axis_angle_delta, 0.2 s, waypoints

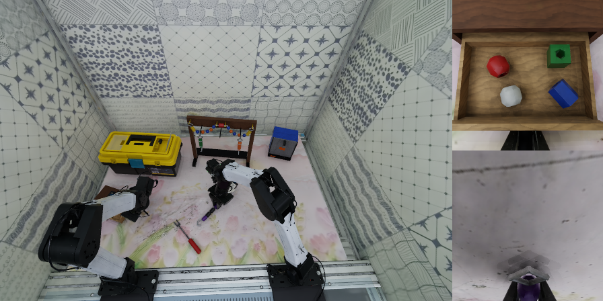R 289 -16 15, -22 22 -95, -70 -71 0, 17. L 269 368 29, 20 54 -82, 94 -34 0, 13. Camera -97 -28 876, 64 -4 -77, -4 -100 2

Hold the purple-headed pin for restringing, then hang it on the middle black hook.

right position: 0.0 -0.2 3.0; rotation: 0.68 -0.72 -0.13 0.9; gripper: 0.2
left position: -0.2 -0.7 1.0; rotation: -0.85 0.33 -0.42 0.5; gripper: 3.2
